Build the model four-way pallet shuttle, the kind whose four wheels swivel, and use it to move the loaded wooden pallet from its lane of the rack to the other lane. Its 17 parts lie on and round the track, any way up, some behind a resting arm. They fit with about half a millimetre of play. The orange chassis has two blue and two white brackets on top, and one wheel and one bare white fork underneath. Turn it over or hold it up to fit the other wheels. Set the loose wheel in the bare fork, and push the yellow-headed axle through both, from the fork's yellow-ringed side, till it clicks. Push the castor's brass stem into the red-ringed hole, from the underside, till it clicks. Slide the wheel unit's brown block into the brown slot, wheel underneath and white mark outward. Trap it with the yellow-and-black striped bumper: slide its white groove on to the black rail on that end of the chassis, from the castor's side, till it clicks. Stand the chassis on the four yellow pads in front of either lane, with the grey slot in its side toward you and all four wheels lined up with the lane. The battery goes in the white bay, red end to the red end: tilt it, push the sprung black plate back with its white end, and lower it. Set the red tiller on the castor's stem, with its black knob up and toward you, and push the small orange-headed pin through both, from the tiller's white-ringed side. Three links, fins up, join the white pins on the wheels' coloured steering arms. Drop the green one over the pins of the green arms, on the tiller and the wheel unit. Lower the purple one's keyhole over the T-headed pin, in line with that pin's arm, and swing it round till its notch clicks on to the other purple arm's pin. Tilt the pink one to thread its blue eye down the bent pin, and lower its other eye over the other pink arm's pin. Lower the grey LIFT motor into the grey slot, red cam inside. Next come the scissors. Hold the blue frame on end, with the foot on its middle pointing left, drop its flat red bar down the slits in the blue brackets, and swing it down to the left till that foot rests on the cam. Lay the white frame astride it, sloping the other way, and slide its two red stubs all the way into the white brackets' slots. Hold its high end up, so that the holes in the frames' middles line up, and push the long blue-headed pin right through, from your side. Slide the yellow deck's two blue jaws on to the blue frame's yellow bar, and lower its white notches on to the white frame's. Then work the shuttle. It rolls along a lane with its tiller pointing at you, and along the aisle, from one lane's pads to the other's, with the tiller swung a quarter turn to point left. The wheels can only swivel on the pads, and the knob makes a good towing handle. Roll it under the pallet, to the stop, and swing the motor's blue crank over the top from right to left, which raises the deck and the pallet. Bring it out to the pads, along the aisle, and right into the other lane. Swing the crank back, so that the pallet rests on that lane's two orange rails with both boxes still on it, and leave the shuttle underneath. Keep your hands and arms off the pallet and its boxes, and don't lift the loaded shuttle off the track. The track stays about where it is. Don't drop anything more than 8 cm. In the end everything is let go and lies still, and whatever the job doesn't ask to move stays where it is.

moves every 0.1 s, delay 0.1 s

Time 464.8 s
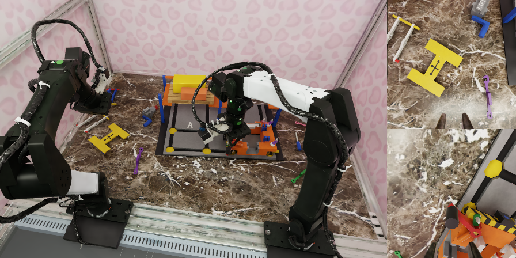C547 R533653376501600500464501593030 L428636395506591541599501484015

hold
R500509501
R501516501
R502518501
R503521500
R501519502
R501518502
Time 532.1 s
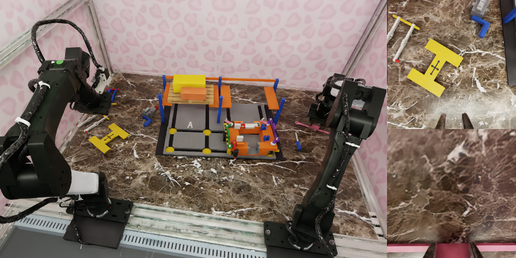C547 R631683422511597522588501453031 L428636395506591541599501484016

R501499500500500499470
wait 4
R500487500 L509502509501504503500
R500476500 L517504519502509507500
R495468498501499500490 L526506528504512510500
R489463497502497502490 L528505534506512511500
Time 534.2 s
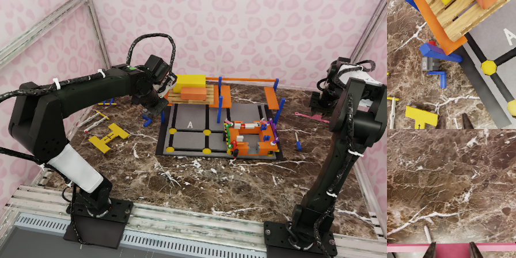C547 R622661415510596527592501461031 L470644411502584555576534444016

R470475485503493506490 L544490509515504501500
R470476484503493506490 L544490506514504500500
R471476483503493506490 L544491503514503499500
R471476483503493506490 L544490501514503499500
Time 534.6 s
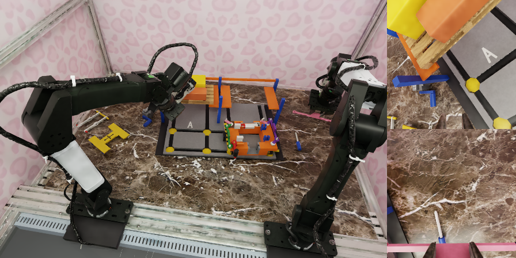C547 R617655412507595529594503466031 L484645410505579562568542440016

R471477482504493506490 L543490497514503498500
R470479482503493506490 L543489495514503498500
R470480481503493506490 L542489493514503497500
R471480482503493506490 L542490491513502496500
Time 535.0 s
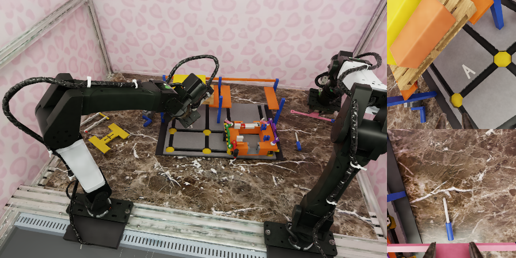C547 R612650407505595531595505470031 L498646406511573568562549438016

R471481480503493506490 L541490489513502496500
R471481480503493506490 L540489487513502495500
R469483483503493507490 L539489485512502495500
R467485486503492508490 L539489484512502494500
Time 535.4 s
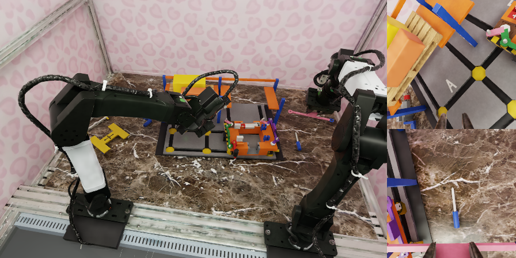C547 R607645403502594534597507475031 L511647399517567572556554437016

R467488488502492509490 L539490483512501494500
R466492495502492510490 L539491483511501494500
R466495503501493511490 L540491483511501493500
R465498508501493512490 L540491484510501493500
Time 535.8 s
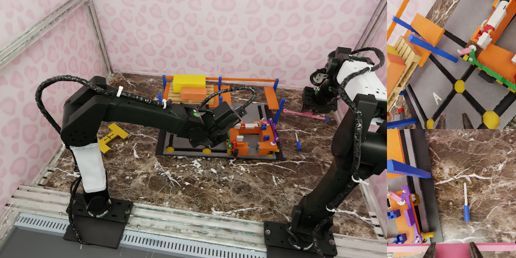C547 R600643401497594535598510481031 L523648391524561576552558437016

R465499512501494512490 L542493490509500493500
R466499515500494513490 L544496495508499493500
R467498516500495513490 L543497500507498494500
R466497516500495513490 L540501509506497495500
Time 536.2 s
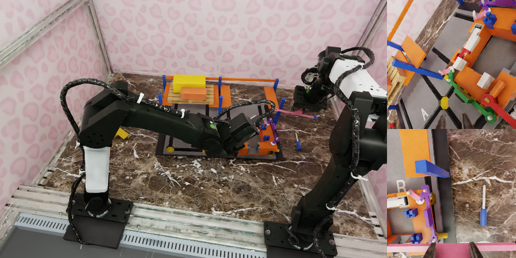C547 R593644405489593534598516487031 L537649386529556578552559438016

R463497515500495514490 L539503517505497496500
R466497512500496513490 L531503519504497497500
R463498513499495514490 L527505518504497498500
R460498514499495515490 L523505519504497498500
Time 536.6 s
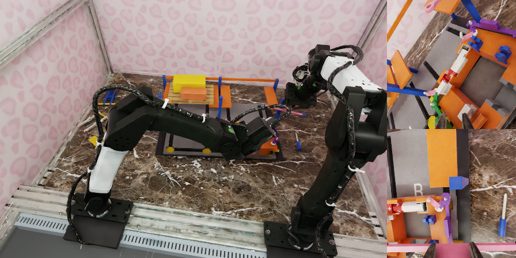C547 R585645409481593533597523491031 L549652389531553579553559439016

R455499516498494516490 L521505518503498498500
R452500514498494516490 L518505515503498498500
R452500512497494516490 L512501511503499499500
R455498510497495515490 L508498507502499498500
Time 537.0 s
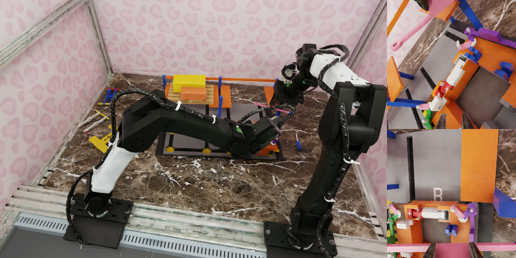C547 R575647415471591529595531496031 L554656393530552580554560441016

R463496508498496514490 L505496504
R468497504498497513490 L505496504
R472498502498497512490 L504496504
R473498503498497511490 L504496504
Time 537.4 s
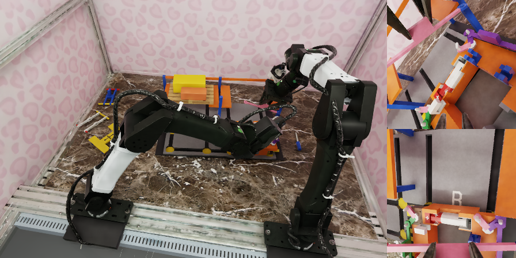C547 R567649417464590526593538499031 L555656393530552580554560441016

R474497503498497510490 L503497504
R478495503499498509490 L501499503
R482496501500499508490 L500500502
R485498500500499508490
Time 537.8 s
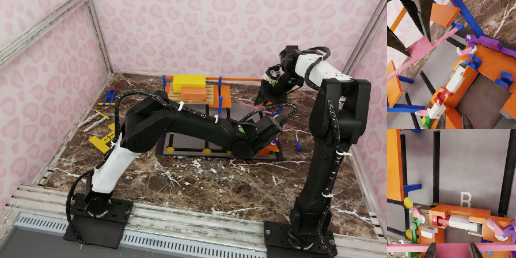C547 R563651418461589524592540500031 L556655394530551580555559441016

R486501501500499508490
R486504500500499507490
R487505498499498507490
R487504497499498507490
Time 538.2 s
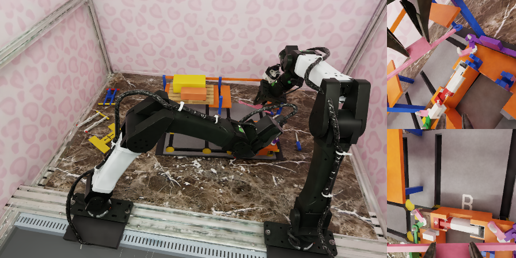C547 R563651419460588525591541500031 L556655394530551581555560442016

R487501498499498507490
R487501498499498507490
R487501497499498507490
R487500497499498507490
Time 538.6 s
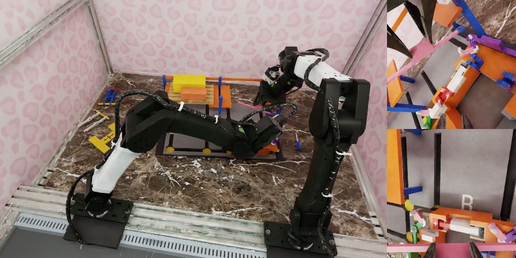C547 R562652419460588525591541500031 L556655395530551581555560442016

R489500497499499506490
R492499498499499504490
R495500499
hold
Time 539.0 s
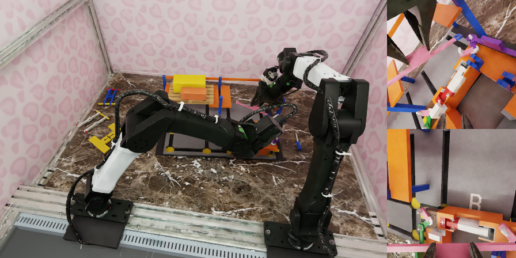C547 R560652418455586524589546501031 L556655395530551581556560442016

hold
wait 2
R500501500499500500490
R499502501498500501490
R498503501
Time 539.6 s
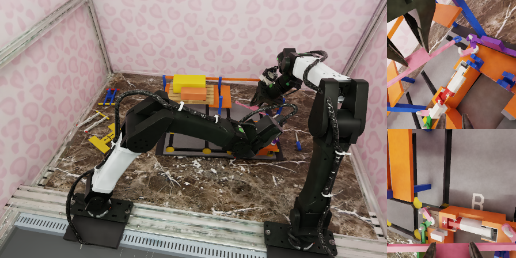C547 R559652418454586523588547500031 L556655395530551581556560442016

R497502501
R497499501
R497499501
R497500501
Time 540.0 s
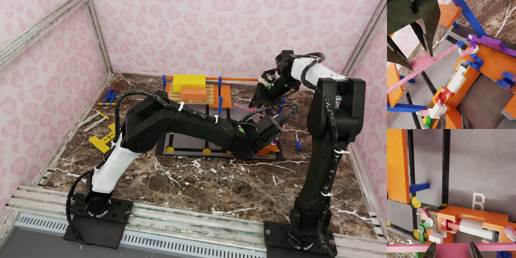C547 R558654418454586521588547499031 L556655395530551581556560442016

R497501501
R498501500
hold
hold
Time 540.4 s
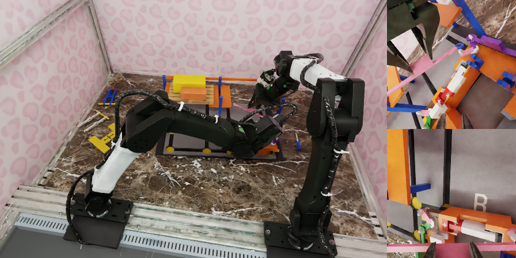C547 R558655418454586521588547500031 L556655395530551581556560442016

hold
hold
R500498500
R499498501
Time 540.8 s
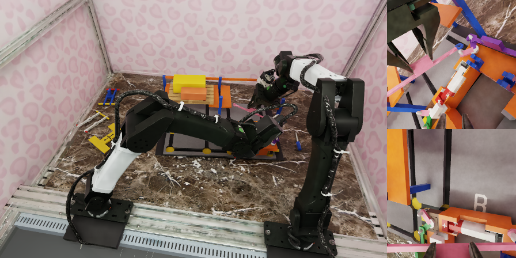C547 R558655418454586521588547500031 L556655395530551581556560442016

R499499501
hold
R499500500
R498501500
R498501500
hold
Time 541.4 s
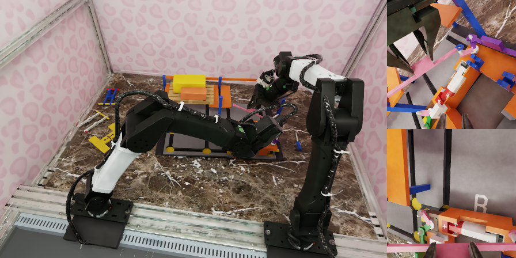C547 R557655418454586521588547500031 L556655395530551581556560442016

R499500500
R499501500
hold
R499500500
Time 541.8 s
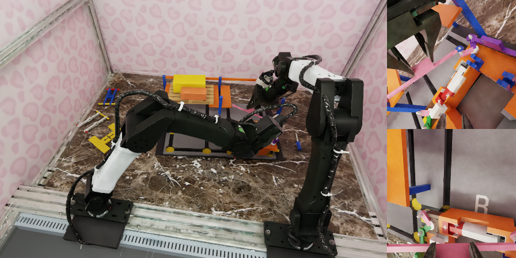C547 R557656418454586522588548500031 L556655395530551581556560442016

hold
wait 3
R498500500
R497501500
R497502500
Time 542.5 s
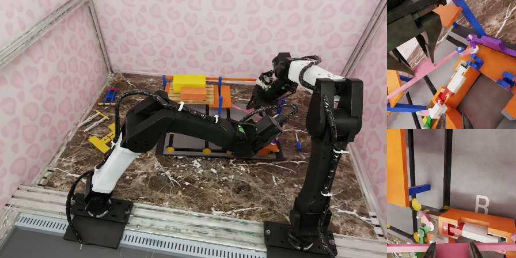C547 R557656418454586522588548500031 L556655395530551581556560442016

R498503501
R499503501
R499503501
R499503500
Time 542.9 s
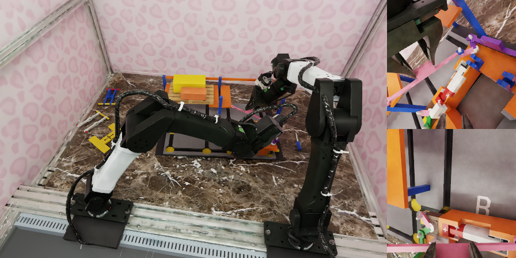C547 R556657418454586522588548500031 L556655395530551581556560442016

R499503500
R499503500
R499503499
R499503498
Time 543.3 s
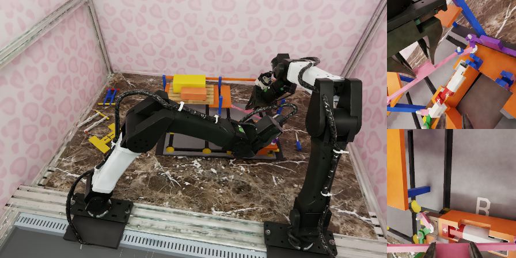C547 R556657419454586523588548500031 L556655395530551581556560442016

R499503498
R499503498
R499502499
R499503498
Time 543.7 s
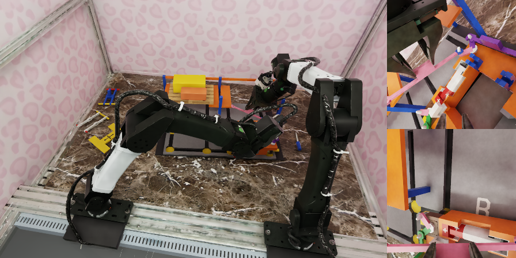C547 R556657419454586523588548500031 L556655395530551581556560442016

R499504499499499497490
R498505500499499495490
R498507500499499492490
R498507500499500491490
R498507501499500491490
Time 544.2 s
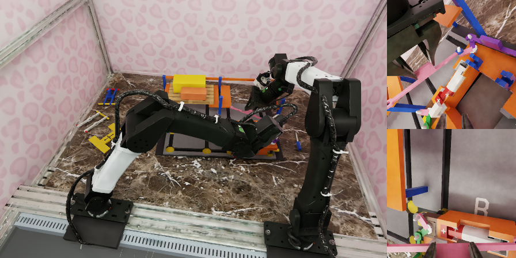C547 R556658419458588523590543501031 L556655395530551581556560442016

R498508501499501491490
R498507501499501492490
R498508502498501492490
R499508502498501492490
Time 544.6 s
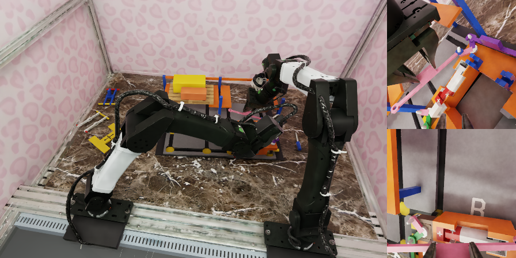C547 R555660419466591523594534502031 L556655395530551581556560442016

R499508502498501492490
R499508502498502492490
R499509502498502491490
R499509502498502491490
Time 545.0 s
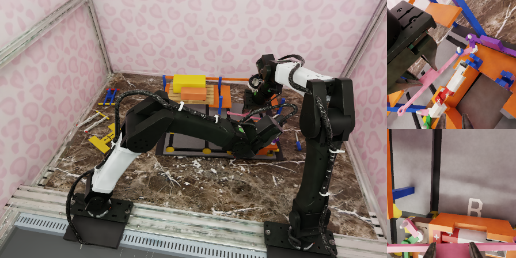C547 R554661418474594523596526502031 L556655395530550581556560442016

R499508502498502491490
R500505503499502494490
R500503503499502497490
R501502503
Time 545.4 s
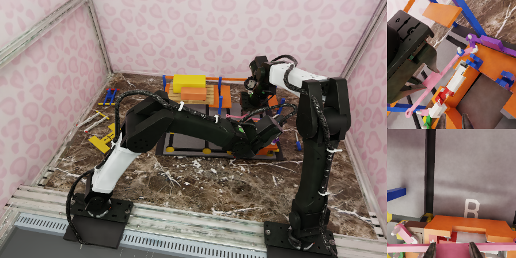C547 R554663418482596523598518502031 L556655395530551581556560442016

R501501503
R501501502
R500501502
R501501502
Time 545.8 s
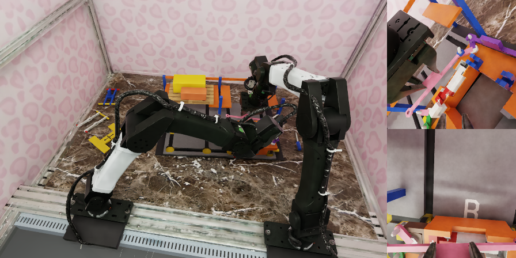C547 R554663419482596523598518501031 L556655395530551581556560442016

R500501502
R500501501
hold
hold
